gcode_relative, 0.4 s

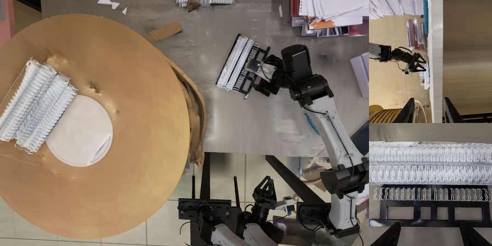R 527 36 31, 20 50 -85, 92 -40 -3, 80. L 129 -15 12, 97 -24 -5, -5 3 -100, 39. Camera 451 210 917, -11 10 -99, -1 -99 -10

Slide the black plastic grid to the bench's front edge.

T1 G91 G1 X1.5 Y3.8 Z-10.2 A0.1 B-0.1 C-0.4 S79.8
T2 G91 G1 X0.0 Y0.0 Z0.0 A0.0 B0.0 C0.0 S37.4
